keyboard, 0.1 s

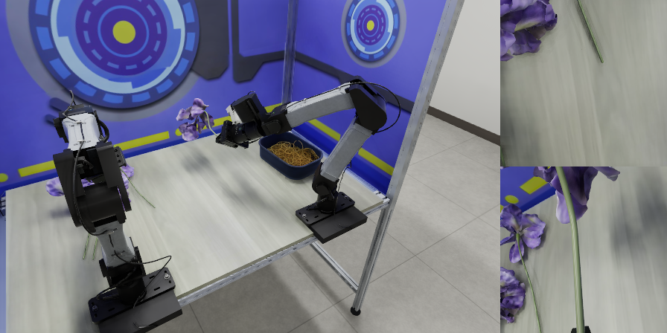R -102 575 960, -73 50 46, 68 59 44, 1. L -367 577 749, 10 92 38, 89 -25 37, 11. Camera 765, 0 58 82, 100 0 0

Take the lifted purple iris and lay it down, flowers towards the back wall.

R> d7 f7 w10 i1 x1 L> a11 f6 s10 j2 x1
